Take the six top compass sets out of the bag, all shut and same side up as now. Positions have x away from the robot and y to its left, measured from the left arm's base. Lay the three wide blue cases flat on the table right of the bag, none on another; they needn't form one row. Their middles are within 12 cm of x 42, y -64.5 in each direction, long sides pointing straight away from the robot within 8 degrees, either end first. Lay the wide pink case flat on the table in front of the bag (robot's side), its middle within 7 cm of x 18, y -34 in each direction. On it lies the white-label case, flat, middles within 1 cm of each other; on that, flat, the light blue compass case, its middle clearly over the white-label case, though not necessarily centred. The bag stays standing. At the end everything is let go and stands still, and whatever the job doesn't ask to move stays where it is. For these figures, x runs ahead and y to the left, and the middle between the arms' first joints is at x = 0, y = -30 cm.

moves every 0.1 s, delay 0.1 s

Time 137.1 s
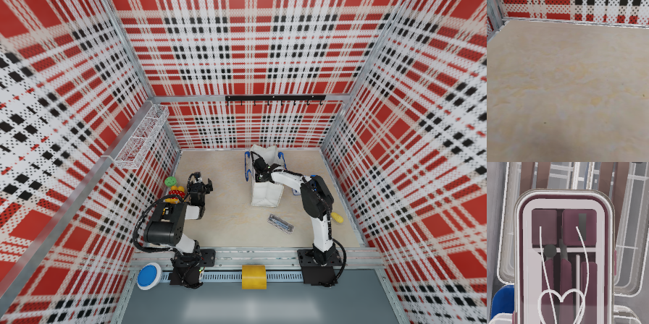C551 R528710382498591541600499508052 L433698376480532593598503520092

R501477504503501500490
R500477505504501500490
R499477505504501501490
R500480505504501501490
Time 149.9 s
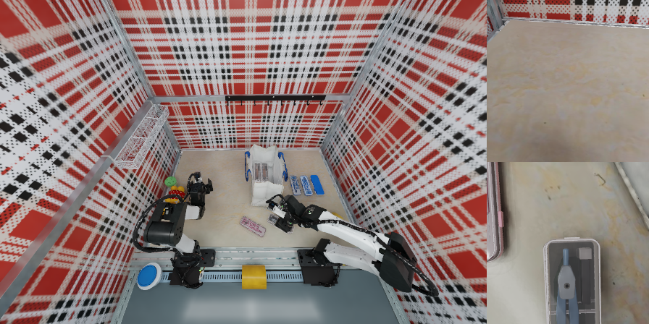C551 R545705318466591525555498584064 L433698376480532593598503520092

R514511491495496498500
R513511491495496498500
R514511491495496498500
R512510491495496498500
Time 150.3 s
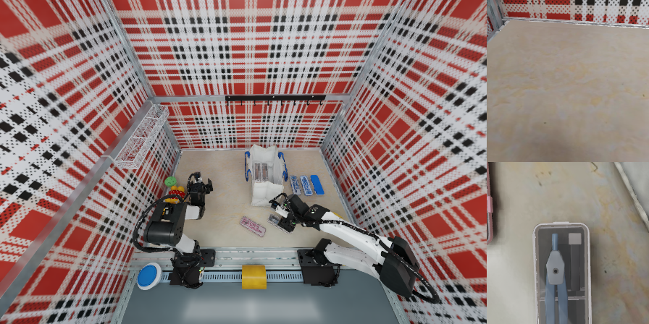C551 R548706318467591524554498584064 L433698376480532593598503520092

R509511490495497498500
R506511489495497498500
R504510489495497499500
R504510490495497499500
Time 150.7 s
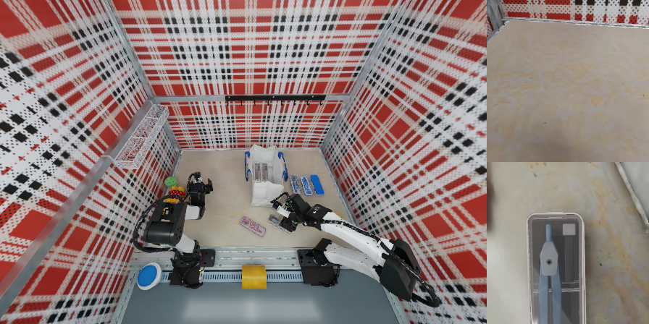C551 R550706318467592524554497584064 L433698376480532593598503520092

R503509491495497499500
R504510491495497499500
R503508492496498499500
R502506494497499499500
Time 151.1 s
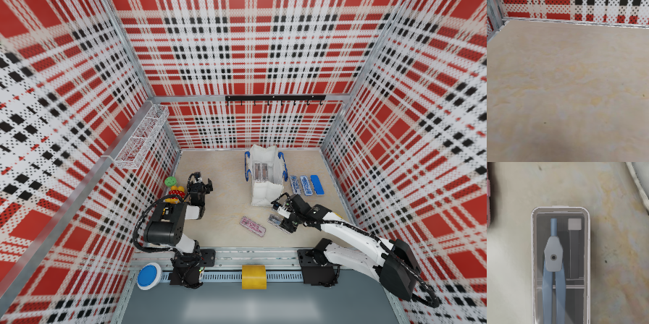C551 R551707317467592521553499585064 L433698376480532593598503520092

R500503497
hold
hold
hold
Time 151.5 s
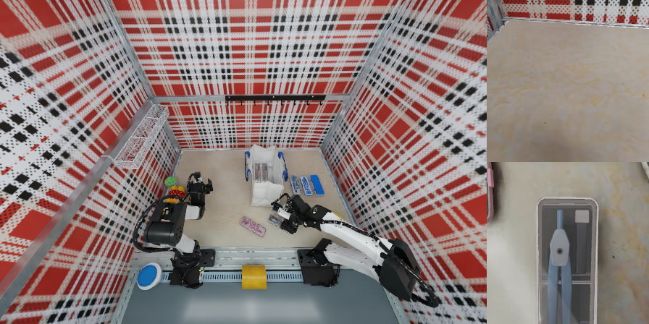C551 R551708316468593519552500585064 L433698376480532593598503520092

hold
hold
R499508502
R497516503
R495523505
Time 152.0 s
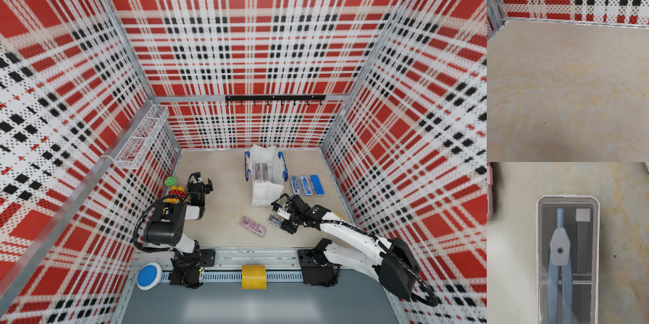C551 R551710316469593518552501585064 L433698376480532593598503520092

R493523507
R490518510504500503500
R489515511505500504500
R489512512505501504500
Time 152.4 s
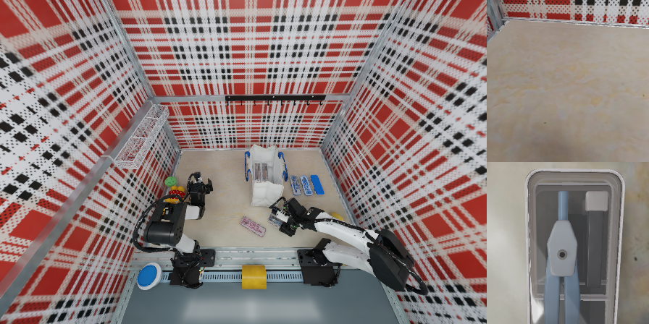C551 R552719315471594515552502586064 L433698376480532593598503520092

R489511511504501503500
R490505509504501503500
R492500508504501503500
R494497507504501503475
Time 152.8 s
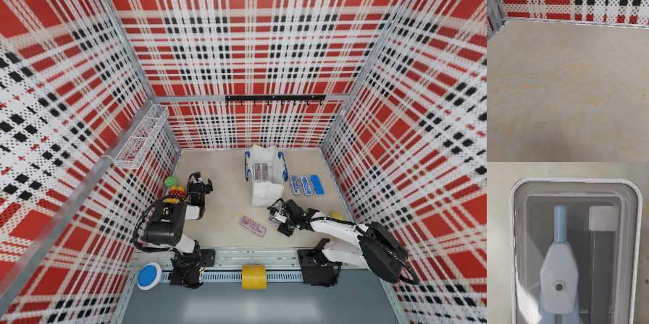C551 R550723316470594516551502586064 L433698376480532593598503520092

R496497506503501502475
R497498505503501502486
R497498504502501502491
R497498504502501501491
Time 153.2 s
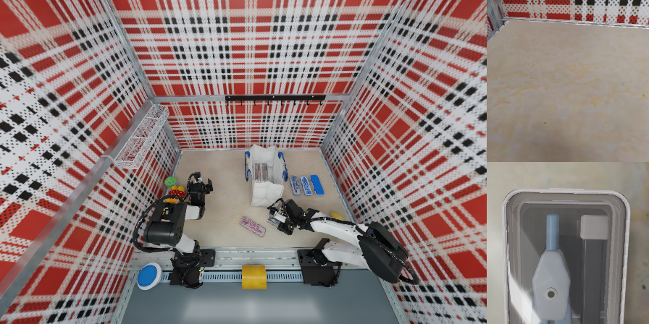C551 R549723317469594517551501586049 L433698376480532593598503520092

R497498504502501501491
R497488504
R497478504
R498469503
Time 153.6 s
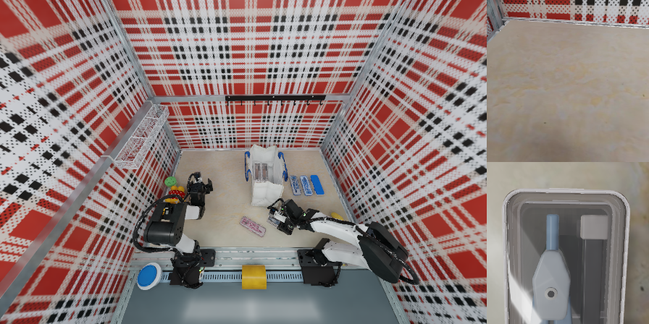C551 R549722317469593518552501585049 L433698376480532593598503520092

R498462503
R499471502
R502484498
R504494496498500498490
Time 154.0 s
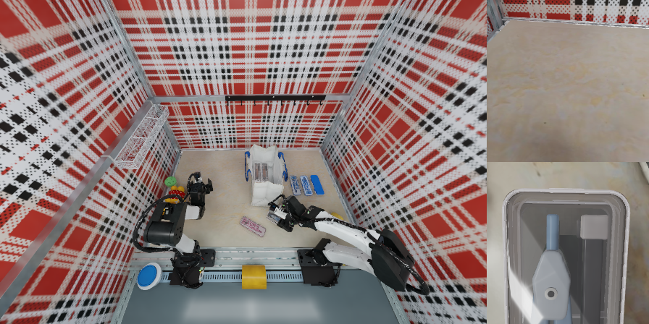C551 R548714319466592521552500585049 L433698376480532593598503520092

R504495497
R502494499
R501494500
R500494501
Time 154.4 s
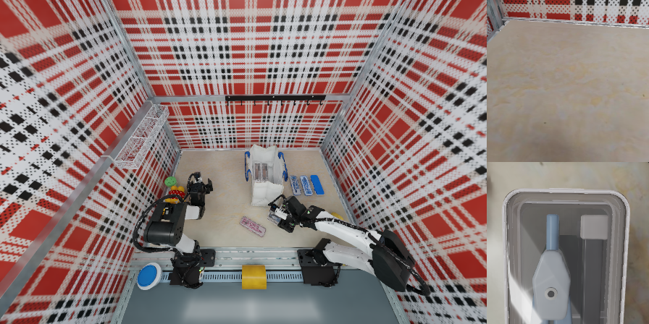C551 R549714318468593519552501585049 L433698376480532593598503520092

R499494502
R499495502
R499498502
hold
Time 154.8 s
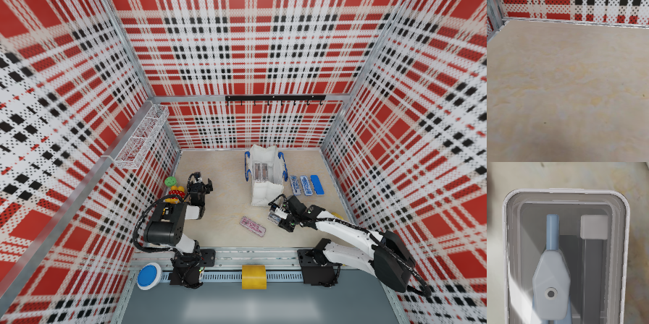C551 R549712318468593519552501585049 L433698376480532593598503520092

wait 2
R485500499
R470500497
R466500498
R462499501
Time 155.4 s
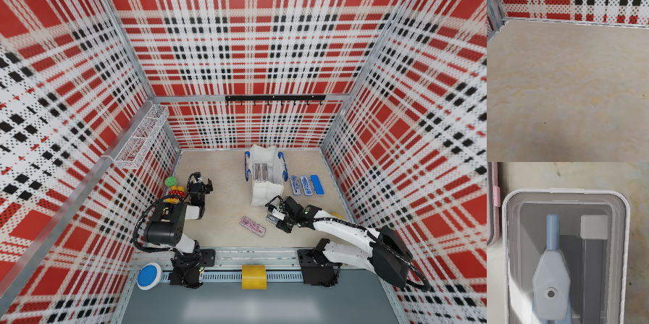C551 R544712316468593517549500587049 L433698376480532593598503520092

R460499503501504502490
R464499503501504501490
R461499502501504502490
R460499501502504502490
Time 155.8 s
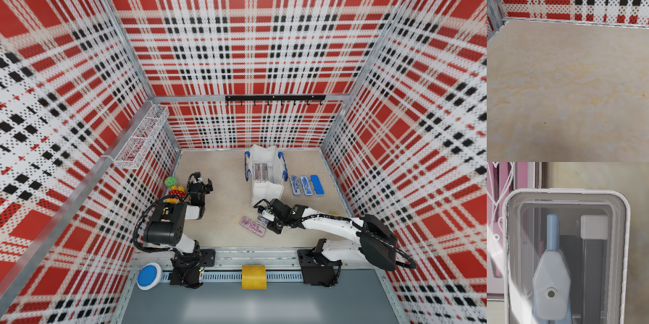C551 R532712315469594516548501587049 L433698376480532593598503520092

R464500501501504502490
R465501501501503502490
R469501502501504502490
R470501501501503501490
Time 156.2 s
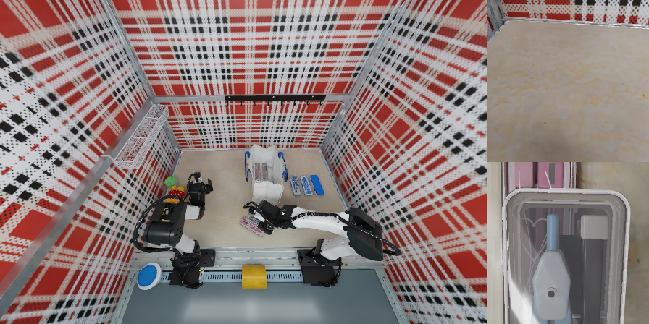C551 R521712314468593517549501587049 L433698376480532593598503520092

R473502501501503501490
R483502502501503501490
R490507502501503501490
R494511502
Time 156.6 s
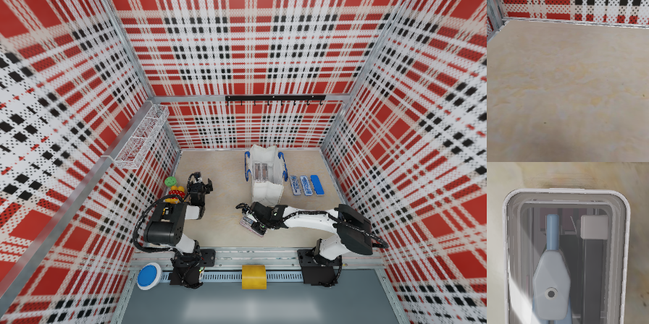C551 R514712314468593517550501587049 L433698376480532593598503520092

R494513501
R494514501
R496512501
R498513501
